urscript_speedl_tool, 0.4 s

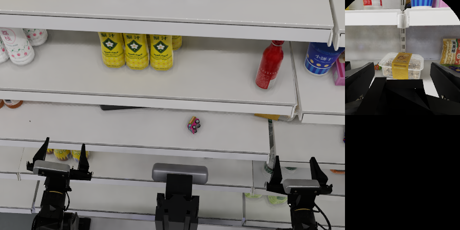R 313 1024 420, 3 9 100, 100 2 -3, 84. L -280 1020 463, 5 7 100, -96 -28 6, 84. Camera 1248, 0 88 48, 100 0 0

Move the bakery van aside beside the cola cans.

speedl(in_tool([0.009, -0.031, 0.043, 0.13, -0.10, 0.03]), a=5) # right
rq_move(0) # right
speedl(in_tool([0.000, -0.018, 0.038, 0.11, 0.13, -0.07]), a=5) # left
rq_move(33) # left
